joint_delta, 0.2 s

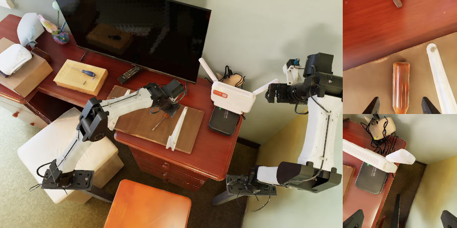R joints -13 77 97 -84 -6 -11, 272 -445 308, 45 1 -89, -1 -100 -2, 95. L joints -54 138 121 -52 -8 -16, 345 -38 65, 32 -21 -92, -59 -80 -2, 53. Camera -163 -42 962, 47 0 -88, 3 -100 1

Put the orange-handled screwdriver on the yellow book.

L502491503504516508501
